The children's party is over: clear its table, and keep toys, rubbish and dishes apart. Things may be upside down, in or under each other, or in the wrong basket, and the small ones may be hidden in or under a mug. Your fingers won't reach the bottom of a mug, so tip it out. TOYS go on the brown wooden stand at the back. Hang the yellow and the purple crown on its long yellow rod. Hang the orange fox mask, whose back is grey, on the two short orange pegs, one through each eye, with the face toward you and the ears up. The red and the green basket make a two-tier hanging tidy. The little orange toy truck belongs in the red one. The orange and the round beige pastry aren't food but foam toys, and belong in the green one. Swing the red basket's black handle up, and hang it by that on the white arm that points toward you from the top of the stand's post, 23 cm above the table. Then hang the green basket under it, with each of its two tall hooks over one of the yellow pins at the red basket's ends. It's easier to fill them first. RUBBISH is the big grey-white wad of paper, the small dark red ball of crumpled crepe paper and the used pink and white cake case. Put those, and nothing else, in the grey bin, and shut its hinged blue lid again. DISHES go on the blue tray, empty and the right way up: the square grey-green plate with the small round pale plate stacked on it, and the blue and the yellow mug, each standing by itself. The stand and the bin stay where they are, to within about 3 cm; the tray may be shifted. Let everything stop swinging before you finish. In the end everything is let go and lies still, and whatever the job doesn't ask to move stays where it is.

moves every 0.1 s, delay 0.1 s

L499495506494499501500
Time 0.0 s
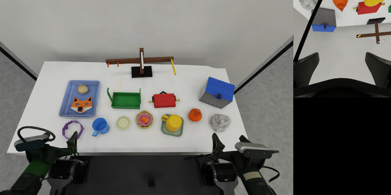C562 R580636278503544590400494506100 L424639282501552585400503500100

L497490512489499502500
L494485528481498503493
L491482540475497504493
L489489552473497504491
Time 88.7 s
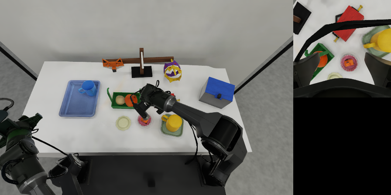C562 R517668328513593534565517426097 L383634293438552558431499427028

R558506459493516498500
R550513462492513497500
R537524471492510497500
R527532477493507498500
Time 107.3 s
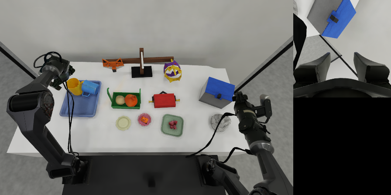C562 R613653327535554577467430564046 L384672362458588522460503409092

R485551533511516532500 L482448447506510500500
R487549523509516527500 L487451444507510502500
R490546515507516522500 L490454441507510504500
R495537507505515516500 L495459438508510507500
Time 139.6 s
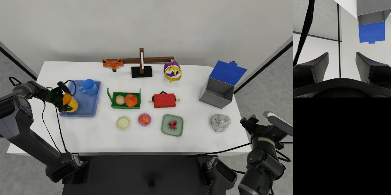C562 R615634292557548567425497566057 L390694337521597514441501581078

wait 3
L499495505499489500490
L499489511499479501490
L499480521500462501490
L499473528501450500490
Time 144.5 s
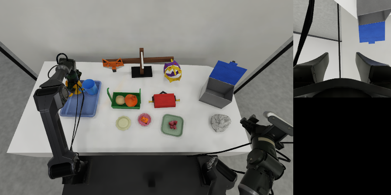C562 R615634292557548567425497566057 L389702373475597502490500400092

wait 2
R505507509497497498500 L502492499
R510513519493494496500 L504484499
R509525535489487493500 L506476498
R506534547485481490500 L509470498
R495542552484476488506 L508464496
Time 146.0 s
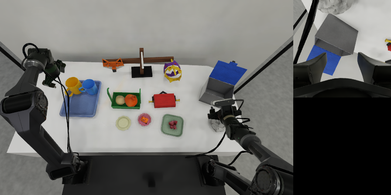C562 R598675324517566573406532492067 L382664360474595517475511404092

R438546497494468500500 L484447452511513508500
R434542488495470505500 L488451448511513510500
R433540481495471508500 L492455444511512511500
R433536472494473512500 L496460441511512513500
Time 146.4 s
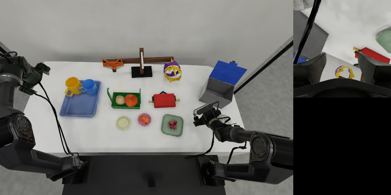C562 R578690323490571569414529458068 L376647342469590532460518410092

R435533467493475514500 L499464439510512515500
R443527466493480515500 L504471439509511518500
R451523468492485516500 L508477438509510521500
R464516474493490514500 L512486439508509523500
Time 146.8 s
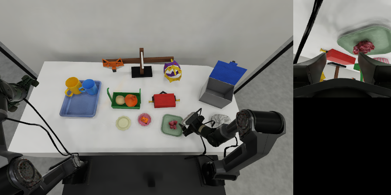C562 R558701313463573558426514435068 L376636320460579546445519419092

R473512478494493511500 L514492442507508524500
R484507485496496507500 L514498451505506523500
R491503490497498504500 L513501459503505522500
R496501494 L509502471502503518500
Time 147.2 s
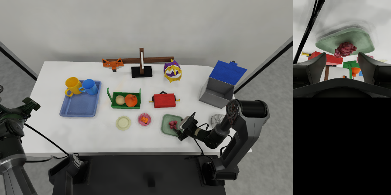C562 R550705309451571551430503429068 L381634300446564555434508425092

R497501495 L507502479502502515500
R498501495 L503499489502501509500
R498501495 L500498496501500505500
R498501495 L499496500
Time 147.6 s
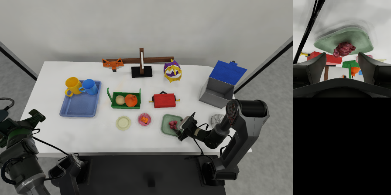C562 R550705308450570551430501429068 L383635293438554557432500427092

R499501497 L499496501
L499496501
L499497502
L500497502
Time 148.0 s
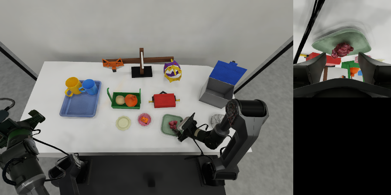C562 R550705307450571550430500429068 L383635293437553557432498427092

L500498501
hold
hold
hold
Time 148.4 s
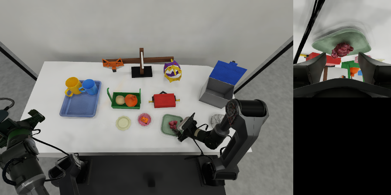C562 R550705307450571550430500429068 L383634293437553557432499427092

R494508506
R487517513
R486519518
R489517523503502499500
R494509518503502500494
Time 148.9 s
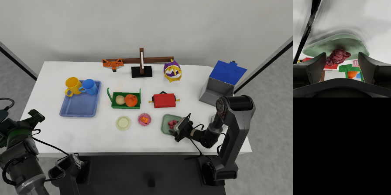C562 R545710308449572547431498427068 L383634293437553557432499427092

R498504512502502500494
R500501508502502500489
R501500508502502499489
R501499508502501499489
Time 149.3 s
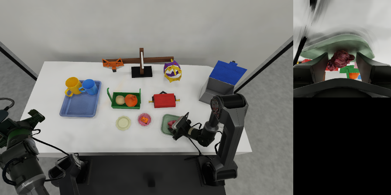C562 R544712310449571548430499428058 L383634293437553557432499427092

R501499507502501500489
R501499506502501500489
R500499504501500500489
R500500503501500500489
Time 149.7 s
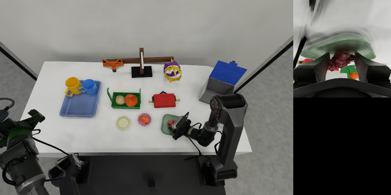C562 R544712311449571549430500429052 L383634293437553557432499427092

R500500501500500500494
R500500500500500500494
R500491499500500500494
R500482499500500500505
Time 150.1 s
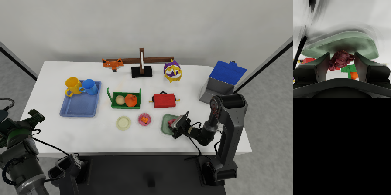C562 R544712312449570550430501429051 L383634293437553557432499427092

R500477498
R500477493
R500487490497499499500
R500496490496498499500
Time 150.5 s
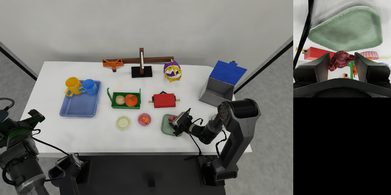C562 R544704315450568553429502430051 L383634293437553557432499427092

R500501491497498499500
R500502492497499499500
R500501493
R501501494
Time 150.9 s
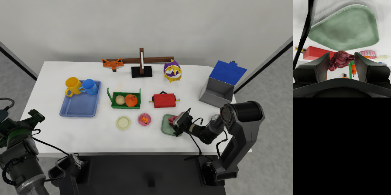C562 R544703314450570551429501429051 L383634293437553557432499427092

R501501494
R500501496
R500501498
hold
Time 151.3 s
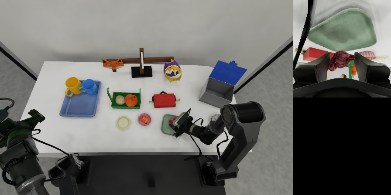C562 R544703313450571550429500429051 L383634293437553557432499427092

hold
R509497509503501496500
R518493518505503491500
R535486533507508484500
R549480545508512479500
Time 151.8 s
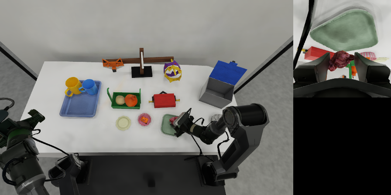C562 R547702314454572551430505429051 L383634293437553557432499427092

R560472551506516478500
R564467550504519479500
R565462544499521482500
R564459540496522486500
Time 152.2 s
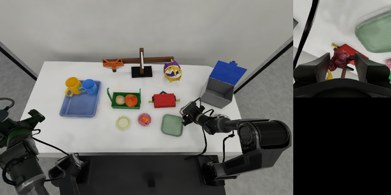C562 R565694328481577561423527442051 L383634293437553557432499427092

R564456537494524490500
R564455534493525494500
R561459532492525498500
R556463530492524502500
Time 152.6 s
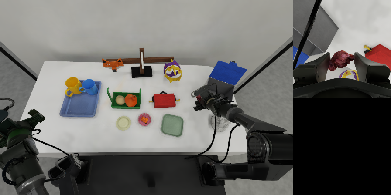C562 R585680341507582557414534461051 L383634293437553557432499427092

R544475529491520510500
R534487529490515516500
R525503536493509525500
R521514544498506531500
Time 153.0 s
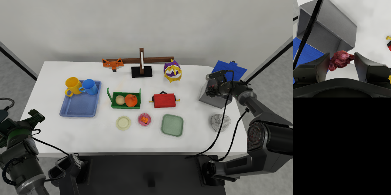C562 R599672351510588547405522479051 L383634293437553557432499427092

R520522545504504531500
R520525542507504528500
R517531532508503521500
R514534525508502515500
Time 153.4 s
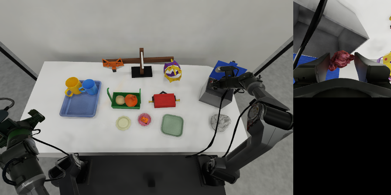C562 R606681364484586548402489486051 L383634293437553557432499427092

R509536516506501508500
R507536512505501504500
R507529509504501501500
R507524506
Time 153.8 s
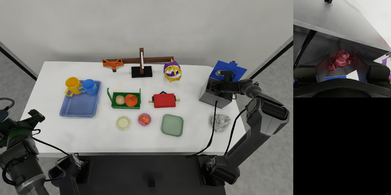C562 R607693368474582551403479485051 L383634293437553557432499427092

R507515503
R506507502
R506503502501502499514
R506501502501502499510
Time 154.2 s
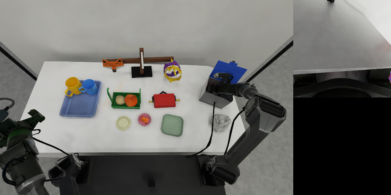C562 R607698368474581552403479485053 L383634293437553557432499427092

R505501502501501500505
R503501502
R503501502
R502500501
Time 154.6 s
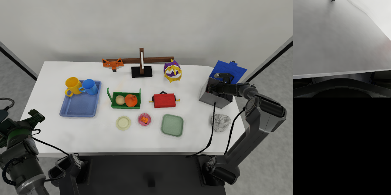C562 R608699369475581553403480486061 L383634293437553557432499427092

R502499501
R502498502
R501498501
hold
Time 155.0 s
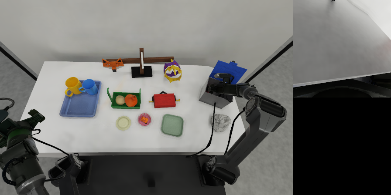C562 R609699369476581553403480486061 L383634293437553557432499427092

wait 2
R502492496 L505500512500505497500
R504484491 L510500524500509494500
R508469482500502499500 L522503543499516488489
R510458473499504498500 L532507556498521484489
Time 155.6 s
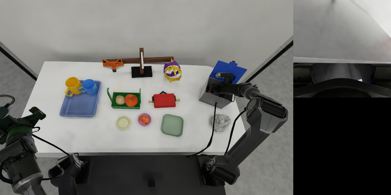C562 R610696368476580554403480486061 L385633298443554562428502431090

R511446464499508496500 L542512561497523483486
R512439458500512495500 L548516561495522482491
R511437452501515494500 L555520556494521484488
R510438449502517494500 L559521553493520484492
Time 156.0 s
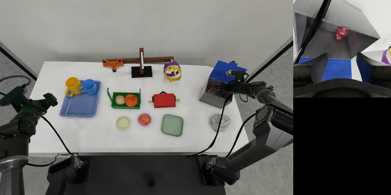C562 R615676358485581557401485495061 L399636317471564571413514452073

R508443444503519493500 L564524546492519486488
R506447441504520493500 L567526542491518487491
R504453438506521493500 L571530534490517488488
R505456437507522492500 L573530529491516489491
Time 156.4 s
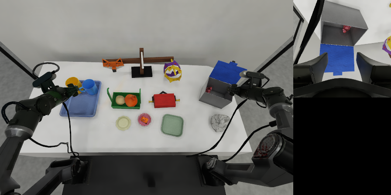C562 R616655340503578562401492514061 L420645333498574567407524471058

R504461434509523492500 L575533522490515490488
R503465433511524491500 L576535517490515492491
R501472432514525491500 L577537510489514493488
R500477433515525491500 L578538504489514494491
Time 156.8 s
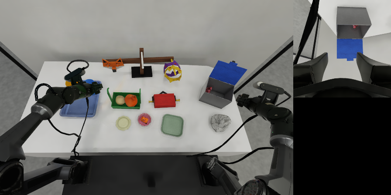C562 R616641318525570566407498538061 L445655341518580557406530486043

R499484441515523491500 L577539497489513495488
R499489448515521492500 L576541492489513497491
R501494460513516493500 L575542486489512498489
R502496470511513494500 L573543482489512499492
